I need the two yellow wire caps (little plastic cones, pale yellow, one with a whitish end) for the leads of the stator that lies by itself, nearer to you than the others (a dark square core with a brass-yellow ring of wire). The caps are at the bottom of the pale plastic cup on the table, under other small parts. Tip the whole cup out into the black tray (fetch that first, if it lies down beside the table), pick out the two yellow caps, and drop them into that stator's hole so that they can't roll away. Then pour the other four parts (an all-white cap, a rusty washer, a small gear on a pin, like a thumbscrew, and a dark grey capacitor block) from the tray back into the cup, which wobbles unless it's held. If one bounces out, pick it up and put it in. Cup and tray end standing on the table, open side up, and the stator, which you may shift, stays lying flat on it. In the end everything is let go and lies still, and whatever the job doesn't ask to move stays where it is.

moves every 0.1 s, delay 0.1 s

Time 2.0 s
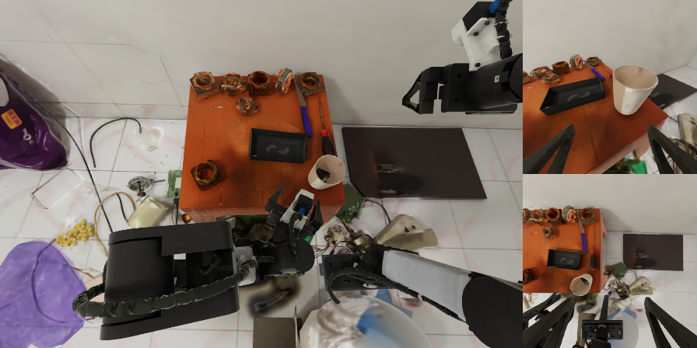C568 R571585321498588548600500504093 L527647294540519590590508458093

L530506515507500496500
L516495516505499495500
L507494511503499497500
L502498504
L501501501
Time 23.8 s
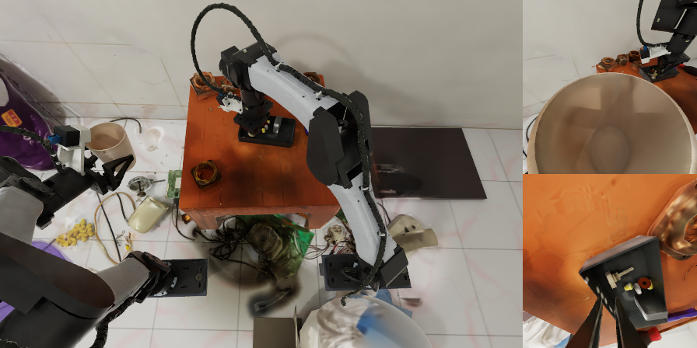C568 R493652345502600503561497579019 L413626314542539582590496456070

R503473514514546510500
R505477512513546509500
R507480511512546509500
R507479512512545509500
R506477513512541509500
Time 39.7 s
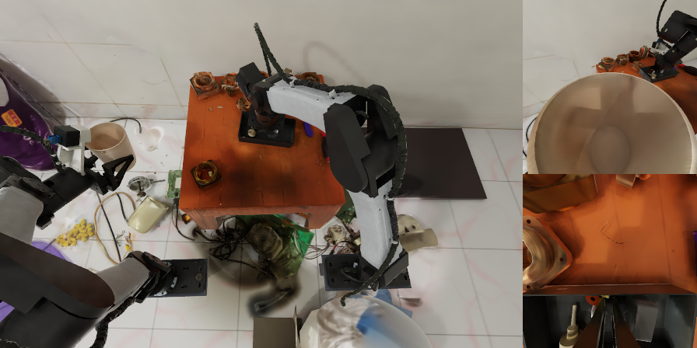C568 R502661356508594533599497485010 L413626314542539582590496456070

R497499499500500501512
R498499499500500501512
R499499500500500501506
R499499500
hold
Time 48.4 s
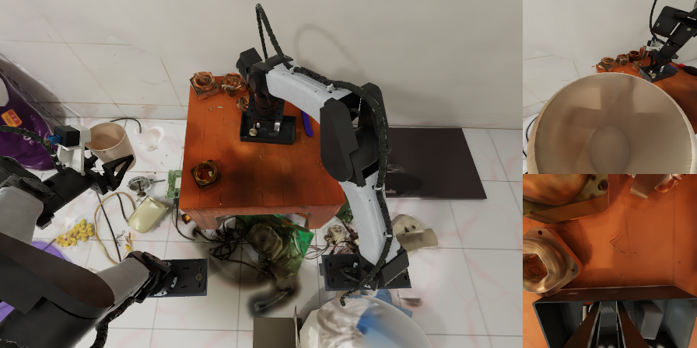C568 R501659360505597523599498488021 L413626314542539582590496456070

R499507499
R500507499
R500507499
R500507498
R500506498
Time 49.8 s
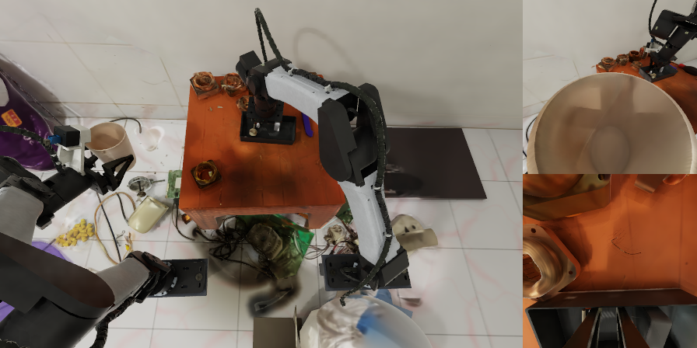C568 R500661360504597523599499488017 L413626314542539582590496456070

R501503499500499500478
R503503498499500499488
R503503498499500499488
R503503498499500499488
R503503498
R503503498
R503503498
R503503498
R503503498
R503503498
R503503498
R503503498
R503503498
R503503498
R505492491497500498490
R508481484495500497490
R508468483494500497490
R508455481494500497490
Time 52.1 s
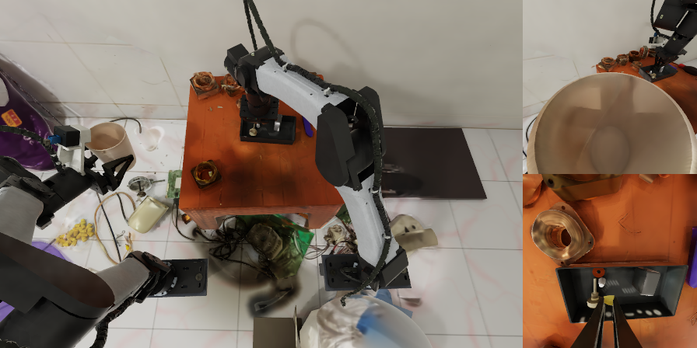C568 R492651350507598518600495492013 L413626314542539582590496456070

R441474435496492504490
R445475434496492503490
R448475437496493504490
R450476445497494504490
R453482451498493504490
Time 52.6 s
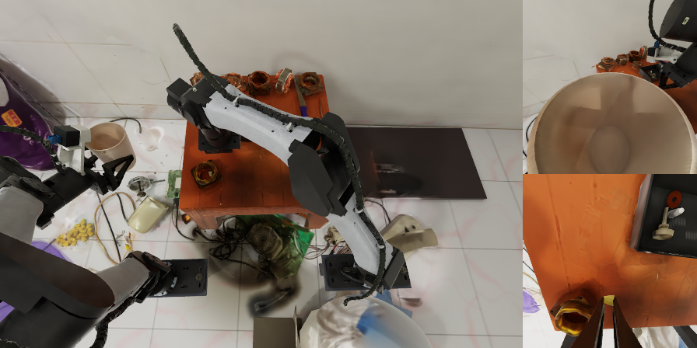C568 R467647322503599514600496509013 L413626314542539582590496456070

R468497466498496503490
R485511478497498500490
R497509491
R501504501
R500498503
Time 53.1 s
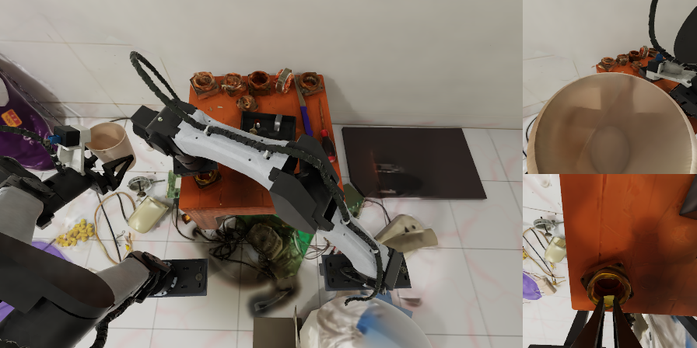C568 R458650312502599512599496515013 L413626314542539582590496456070

R499495503
R499494503
R500494503
R500494503
R500494503
R499494503
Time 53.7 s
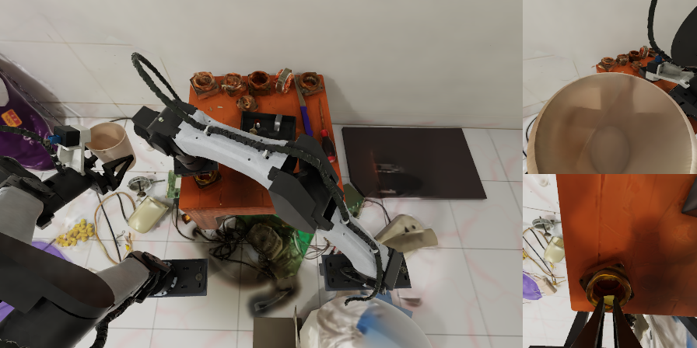C568 R459650312501599511599497514013 L413626314542539582590496456070

R499495501
R499496500
R501499499
R501499499
R501498499
hold
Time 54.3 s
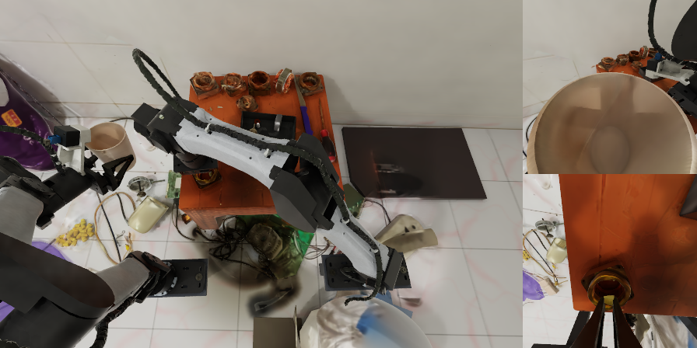C568 R458649313500599512599498514013 L413626314542539582590496456070

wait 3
R499503501
R499508502
R499508502500500500514
R499507502500500500509
R500507501500500500506
R500507501
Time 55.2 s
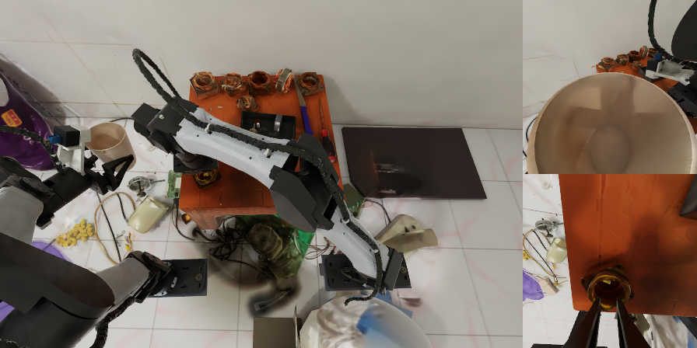C568 R458649313500599512599498514021 L413626314542539582590496456070

R500507501
R500507501
R501506501
R500505501
R501504500
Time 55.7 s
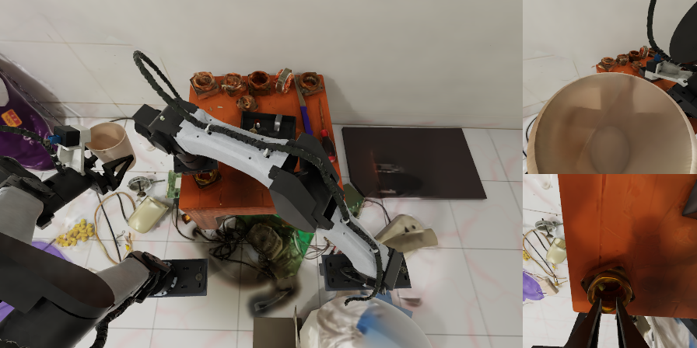C568 R458650313500599512599498514021 L413626314542539582590496456070

R501485501
R502468501
R518466514500500502509
R535474526499500504509
R563491533496502501505
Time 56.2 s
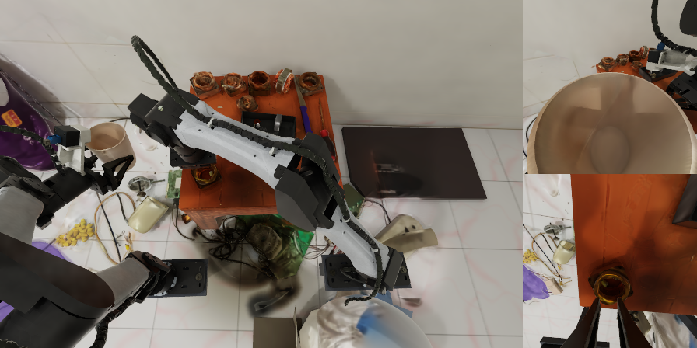C568 R465646317501600509599498511029 L413626314542539582590496456070

R571490541497504503500
R570487542499504506500
R567487539500502506500
R566490535500502506500
R567493534499502505500
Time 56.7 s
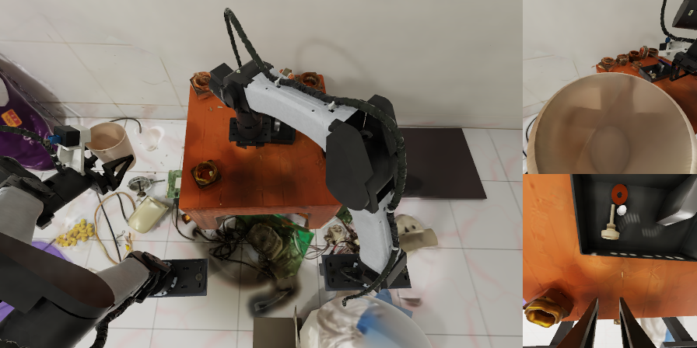C568 R499648334502600501600499497029 L413626314542539582590496456070

R566494532499503505500
R565493533500504505500
R547498523501503504500
R529503515502501503500
R509501506502498502500
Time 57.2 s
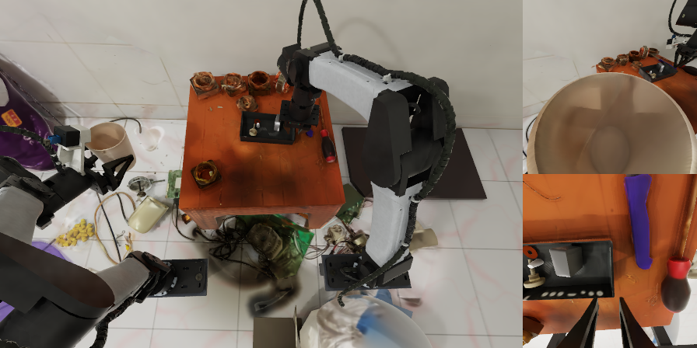C568 R524652344500600498599500485029 L413626314542539582590496456070

R497496502503496502500
R495493502503497502500
R495493501502497502500
R496492500502497502500
R496492500502497502500
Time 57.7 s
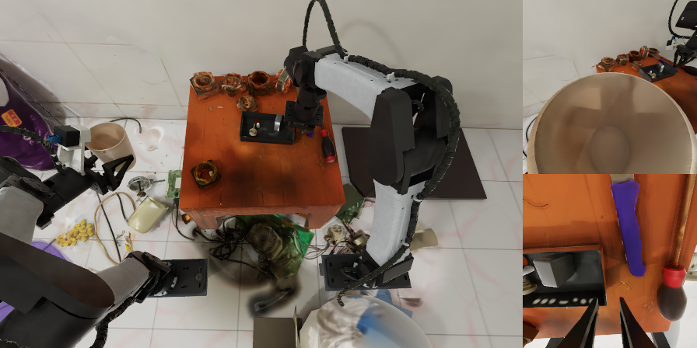C568 R524653345498600499599501487029 L413626314542539582590496456070

R496492500
R497492500
R497492500
R498495499
R499498499
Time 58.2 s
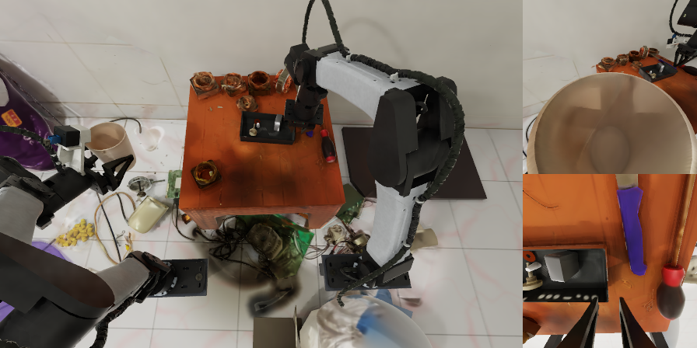C568 R523651345497600501599503488029 L413626314542539582590496456070

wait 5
R499507502500499500500
R497513505501497500500
R497519505
R497524504
R499528500
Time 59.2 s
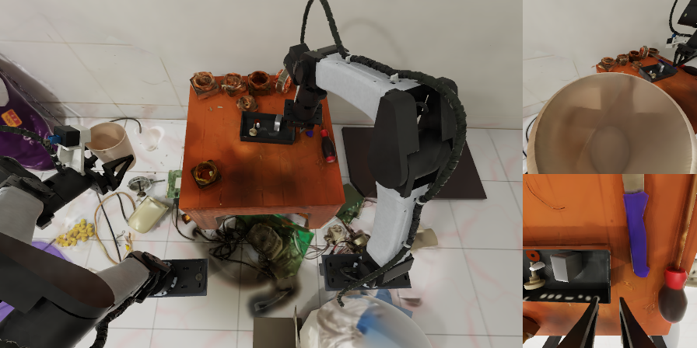C568 R523652346496600503599504491029 L413626314542539582590496456070

R501531498497499499500
R501526498497500498500
R500520500497500499500
R500515500498500499470
R500514500498500499470
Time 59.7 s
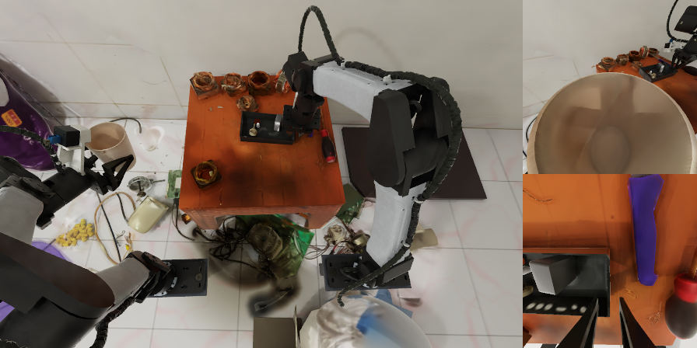C568 R523657345496600502600504491011 L413626314542539582590496456070

R501514499497500499489
R501514499497500499500
R501513499497500498500
R501513499497500499500
R501513499
R501513499
R501513499
R501513499497500499498
R504498495496499497498
R508482491494498495498
R517461498501492491498 L509501505497497499490
R525441507508486488498 L518503511493493498490
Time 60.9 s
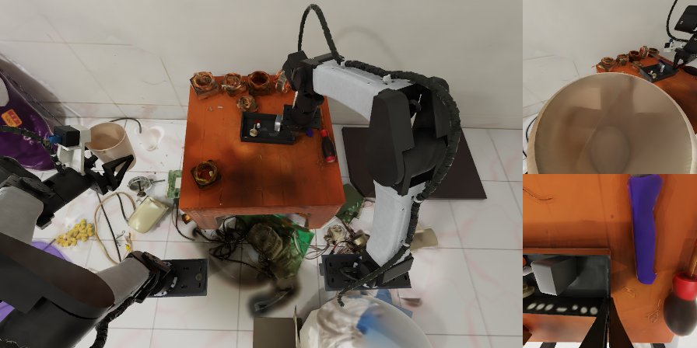C568 R525654344501600499600499495003 L415626315542539582590495457070

R528427517516482488498 L539504514490491499490
R530414523522480489498 L550503517489489500490
R530407526525480490498 L557501518490488501490
R533408525525481490498 L556500519492486501490
R532412524524482489498 L556498519494486501490
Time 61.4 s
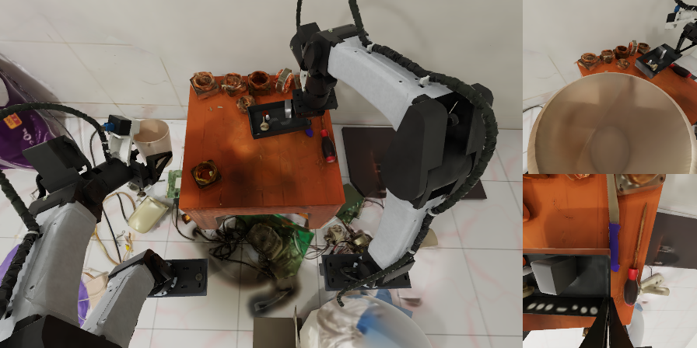C568 R533629350511597522597485519003 L446627318545550574588490453070

R531415522523483488498 L556496519496486500490
R527416521522483488498 L558492519498486500490
R525414520523484488498 L560488519500487499490
R523414519523485488498 L562482519502487498490
R522413517523486488498 L564473522505488497490
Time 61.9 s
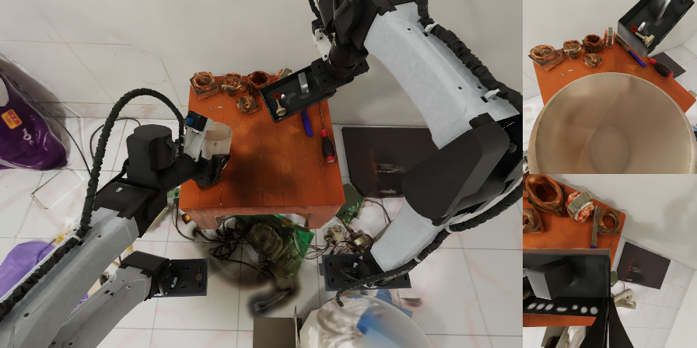C568 R541609357516590541588468534003 L475631318547560565586486451070

R520413516523486489498 L567467522507488495490
R519413515524487489498 L570467520507489494490
R518412513524487489498 L574469516506492494490
R517410513525487489498 L578470512505495494490
R516407513526488489498 L570470523505495494490
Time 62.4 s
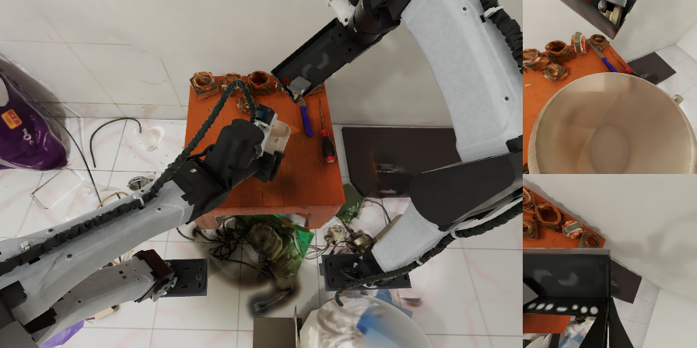C568 R545583363517576563573447543003 L513625318550560562584484448070

R517407512527489490498 L560471535505495495490
R513422506528493493498 L533477544505493496490
R509438501529495497498 L513483545505493497490
R505468488521497498498 L499488532504494498490
R504482479516498500498 L497490522504495499490
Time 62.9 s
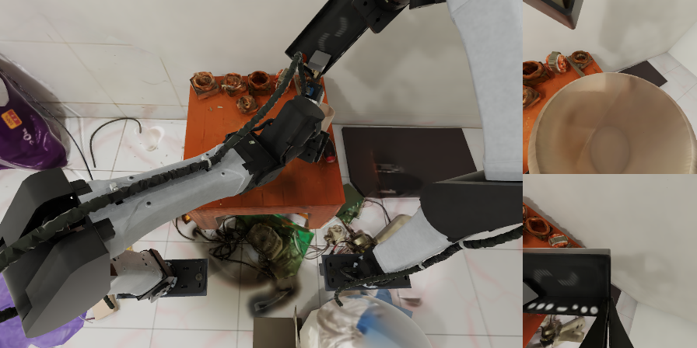C568 R548572363516564575563435543003 L525620330550558564585482450070

R503477487515500502498 L500490512504497499490
R501469496516501503498 L502490509504498499490
R499462505517501504498 L502490509504498499490
R500464506516502504498 L502489509504498498490
R501465503514502504498 L501490508504498499490
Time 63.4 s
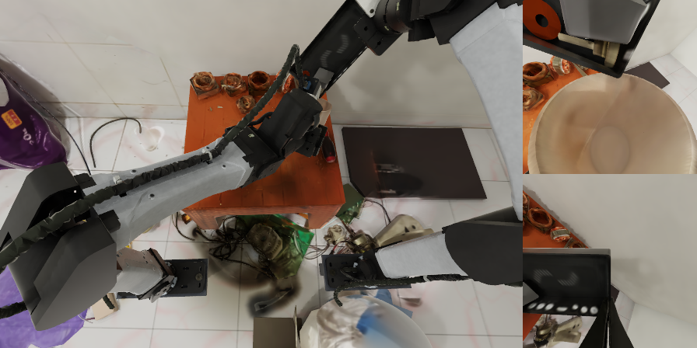C568 R548575359515563576561433543003 L525620331550557565585482450070

R502465502514502504498 L499493507504498499490
R502468502513502504498 L499495506503498499490
R501474502510502503498 L499496505
R500484503507501503498 L499498503
R499494503503501502498 L499499502
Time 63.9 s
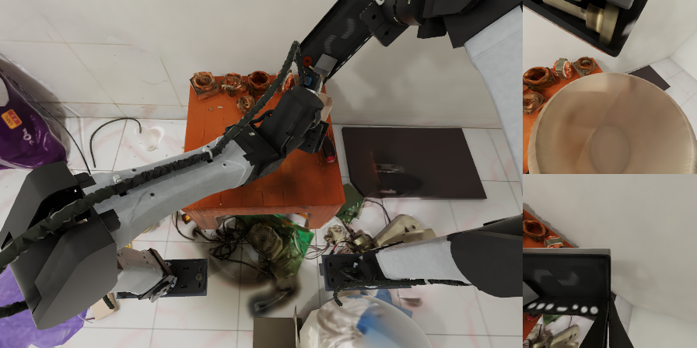C568 R549567359515554583563430534003 L525618332550555567586482451070

R499498503
hold
hold
hold
R499502501
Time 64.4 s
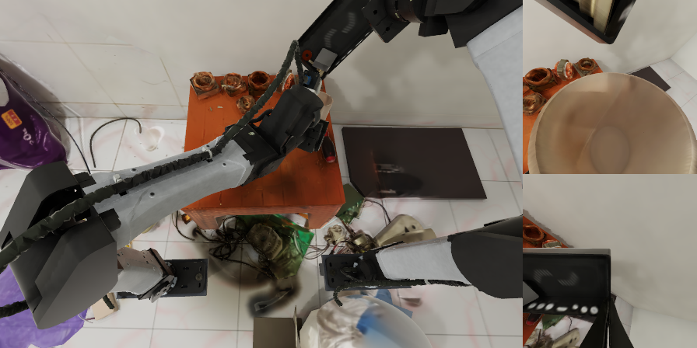C568 R549566359515553584564430533003 L525618333550555567586482451070

R499503501
R500503501
R499503501
R499503501
R499503501
R500504501
R500504501
R500503500
R500502500
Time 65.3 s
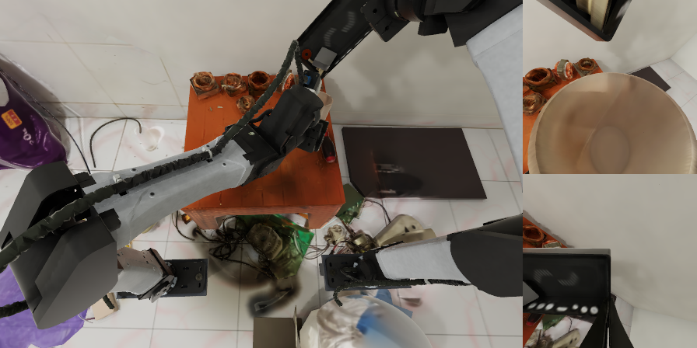C568 R549566359515553584564430533003 L525618333550555567586482451070

hold
R509505492498508499498 L498501500500498501490
R517508484496517498498 L497501501501495502490
R520507479497523497498 L496502502501493503490
R520504476498526496498 L497502501501492504490
R514500478503520495498 L500502499501494503490
R509498479506515495498 L503502496500496502490
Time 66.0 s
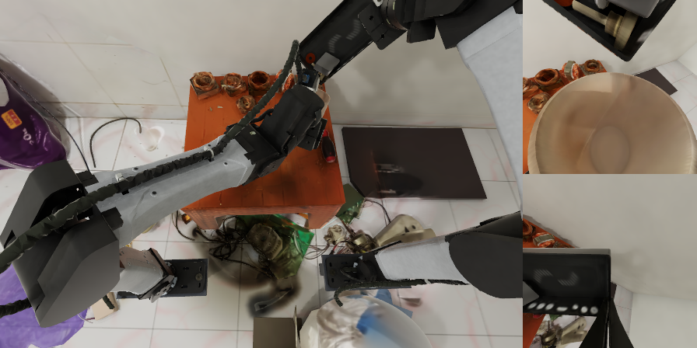C568 R551568354533553578567429520003 L524618334544554572589487456070

R501489483515505493498 L503502496499497501490
R494475485523496491498 L502502497
R491465484529491491498 L501502497
R490459483531490491498 L502500497
R492463481531491492498 L502499497
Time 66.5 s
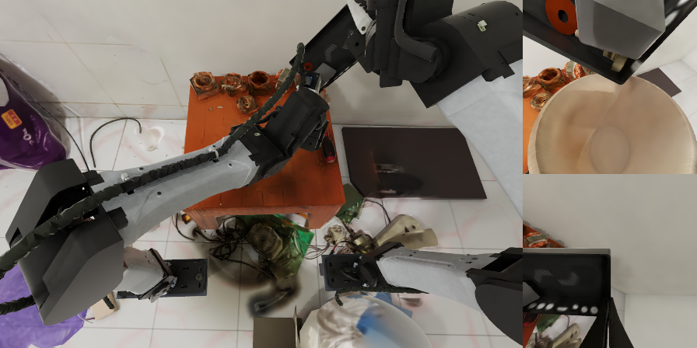C568 R546567346530532590558419510003 L524618334542555572590487458070

R495469480530491492498 L502500497
R497475478529491493498 L500501498
R497476477530491493498 L499502499
R497476475529492495498 L500499501502500500490
R497477474529492495498 L502495504505500498490
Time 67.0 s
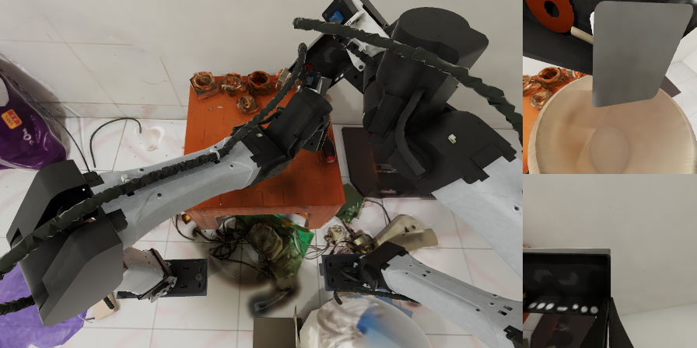C568 R544566339520506598550413495003 L524618334541555573590487459070

R500478473527496497498 L505489508513500496490
R502480473525500498498 L506484512520500493490
R502480472524501499498 L505489512522501494490
R504482471524502499498 L503490512522501495490
R506484469524502499498 L503489511522501495490
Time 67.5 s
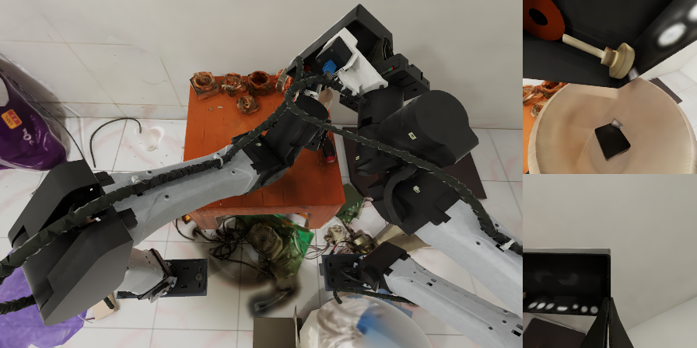C568 R542565330515479596546415474003 L525616337543539581590489457070

R507484468524503500498 L502488510522501495490
R506489469522502500498 L501491508521501496490
R505494471521502499498 L501494507520501497490
R501504480514501497498 L499500505515501499490
R497512488508500495498 L498505503510500500490
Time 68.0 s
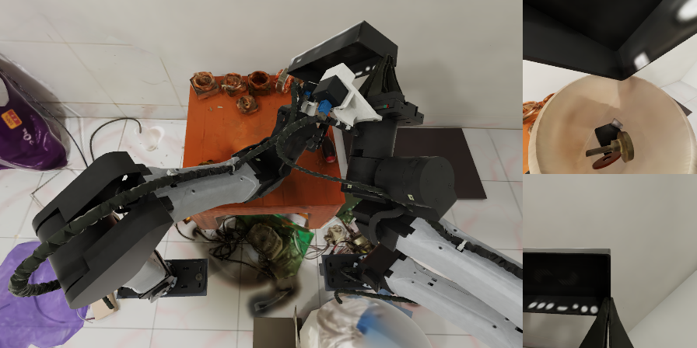C568 R541566322515460591544421458003 L526618340544524586589495455070

R498507492504500496498 L498500501507500500490
R500502494503500497498 L497497500506501500490
R500500495503499498498 L497496499505501500490
R500502496502499497498 L497498499504501500490
R499503497501499497498 L497499499
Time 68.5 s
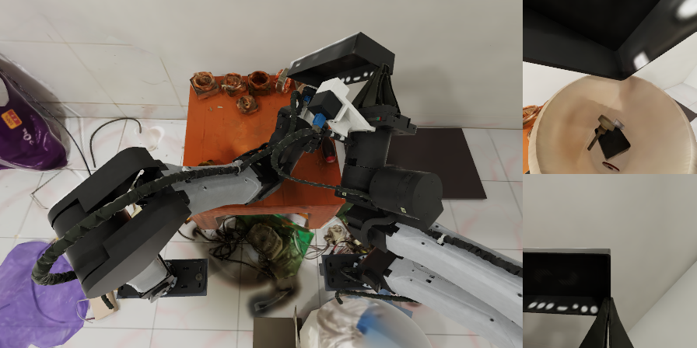C568 R541567321515457589544422455003 L526618340544520588590497456070

R498505498500499496498 L497500499
R498504499500499496498 L498501499
R498501499
hold
R500498499
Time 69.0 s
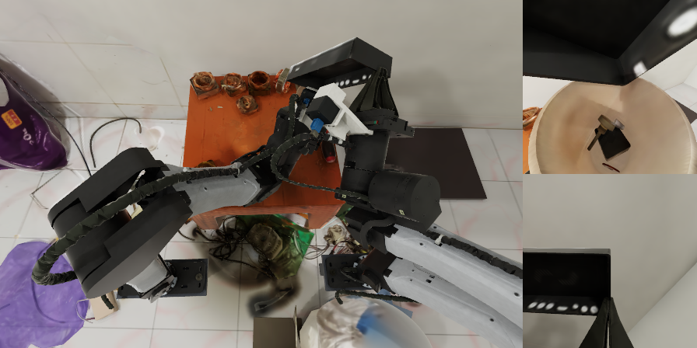C568 R540568321513457589541420455003 L526618340544518588589498455070

R501499499
R502499499
R502500499 L501502499
hold
hold
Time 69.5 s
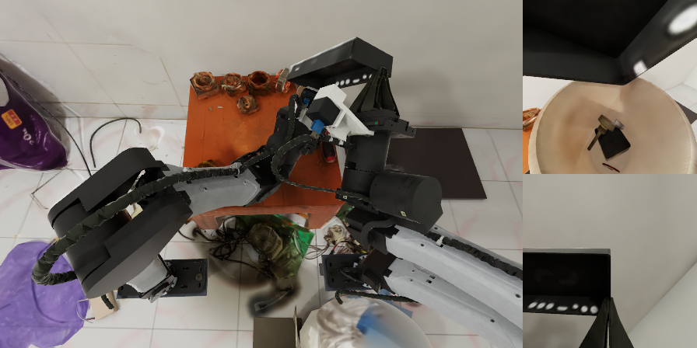C568 R540568320513456589541421455003 L526618340544517588589498455070

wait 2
R497508514487500498498 L500507496501499497490
R494516528475499496498 L501512491503499494490
R498506533470499499498 L502526479503499493490
R503496533471501503498 L505534469503499493490
R504500529470501507498 L507540462501500494490
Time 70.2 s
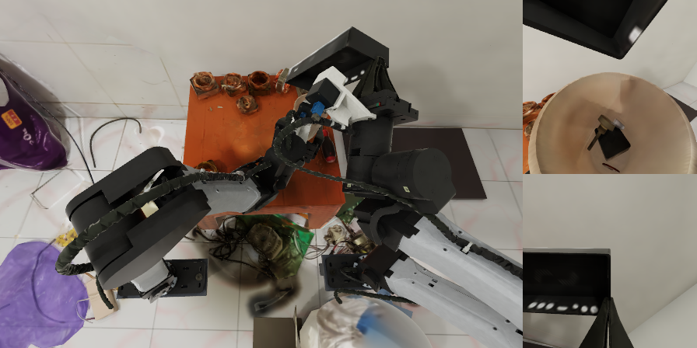C568 R541565327513473595541414470003 L526629334546518587589499454070

R503508526468501509498 L507543461500500494490
R497534522464503513498 L505535470500500495490
R492556517462505517498 L504527479501499495490
R486577512459505518498 L502514491501498495490
R484584507459506518498 L501508498502497494490
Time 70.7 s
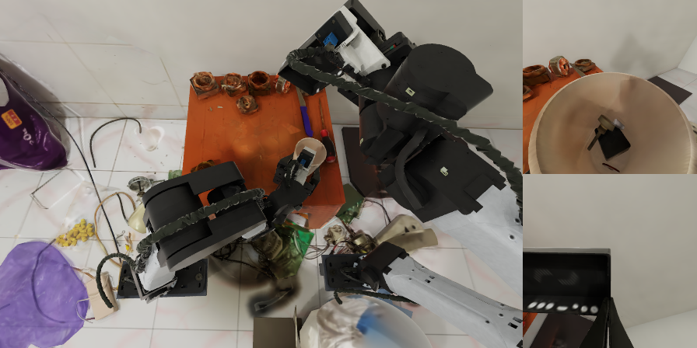C568 R538571336515513598556417502003 L529650320549522584586500450070

R481580503460506519498 L499506501501497496490
R478574501461506520498 L498509501500497497490
R478569500462508520498 L499504501500498497490
R480567500462510519498 L500501501500498497490
R483566499462512518498
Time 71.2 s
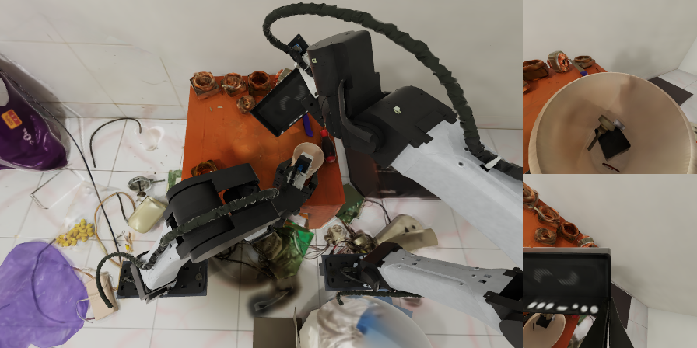C568 R527602341509565576573444539003 L528652320549520585587499451070

R486565498461513517498
R487563496461514516498 L500501501499498499524
R486561494461514515498 L500501501499498499524
R486559492461515514498 L500501501499499499519
R487558490460515513498
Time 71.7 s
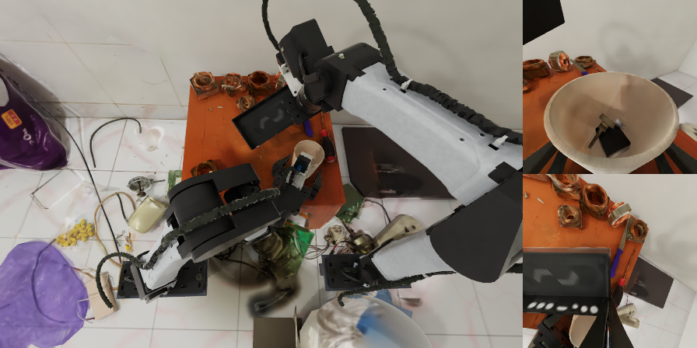C568 R520627344502593538588480544003 L528652321548520586588497452093

R488557494462514512498
R488556498464513512498
R494552498470511508498 L495497492500499500500
R499549496475508504498 L488493484500498500500
R501540492483505501498 L481490474
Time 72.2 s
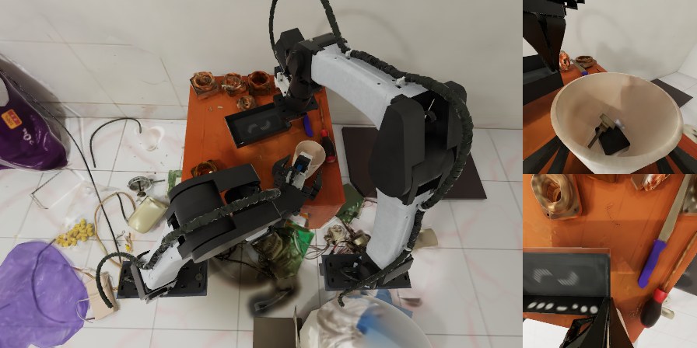C568 R516646350493599509594504534003 L528653319547521585588498452093

R501534492490503500498 L478481470
R501527491493501499498 L483475474502499497500
R503525490494501499498 L488476478502500497500
R505525487492501498498 L492483488502500497500
R507526483490501497498 L493489495
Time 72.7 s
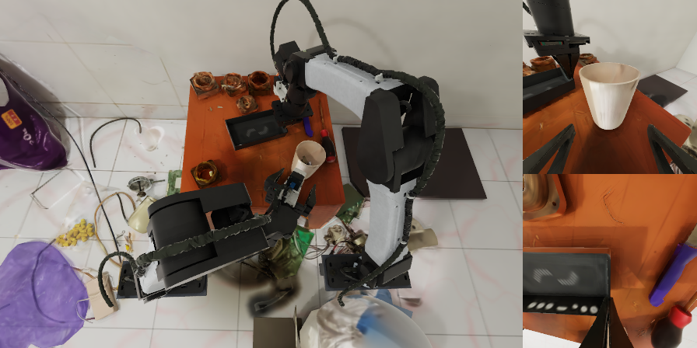C568 R515654350490599506595507532003 L523649308548522585587498451093

R507522483490500496498 L495492500
R508518484491500496498 L496492500
R507514485491500496522 L496492500
R508514484491500496522 L496492500
R508514484491500496516 L497492501
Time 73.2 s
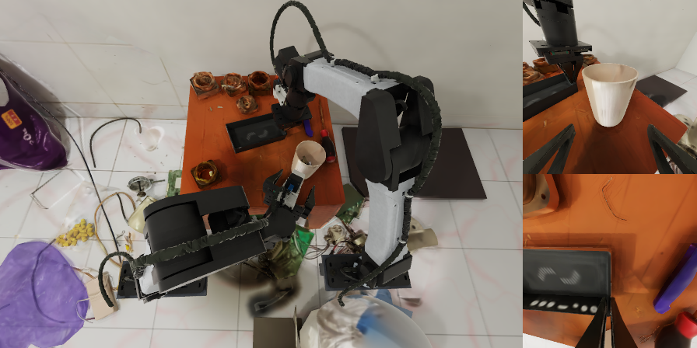C568 R514656350490599506595508532022 L522649307548522585587499451093

R509514484491500495500 L499493501
R509514484491500495500 L499496501
R509511486492500496500
R507505490495500497500
R505500494497500498500
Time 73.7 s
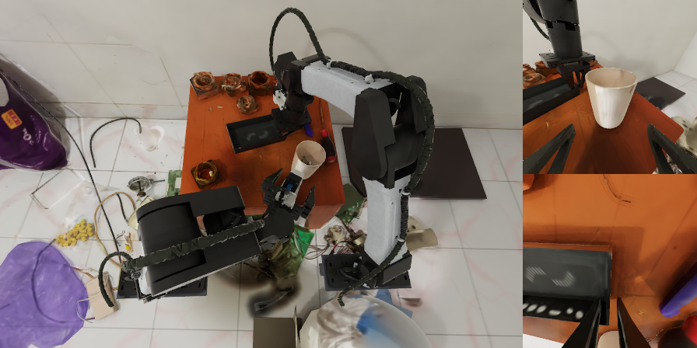C568 R516660347492600499595508531023 L521647307548520585587497451093

R506492493497500498500
R507484492496500498500
R506475494
R503465499
R500461507504500501500
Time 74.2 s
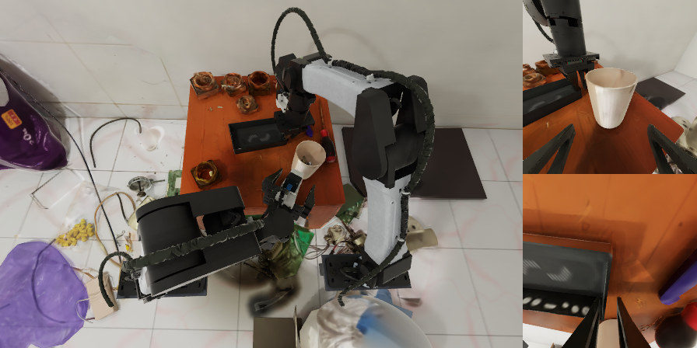C568 R518657343496600491595507530023 L521647307548520585587497451093

R497459512507500502500
R497466512507500503500
R498472510507500503500
R498477508506500502500
R498478508507499502500
